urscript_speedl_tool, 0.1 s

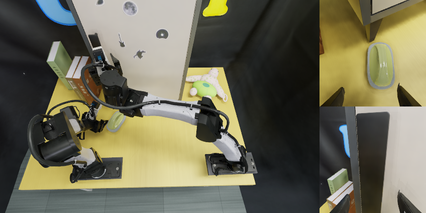R -212 467 483, -34 -8 94, 94 -3 34, 63. L -313 831 417, 33 70 63, 89 -1 -46, 69. Camera 963, 0 86 51, 100 0 0

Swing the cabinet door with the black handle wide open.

speedl(in_tool([-0.001, 0.001, 0.011, 0.01, 0.01, 0.02]), a=5) # right
rq_move(83) # right
speedl(in_tool([0.004, -0.004, 0.000, 0.00, 0.00, 0.00]), a=5) # left
rq_move(66) # left
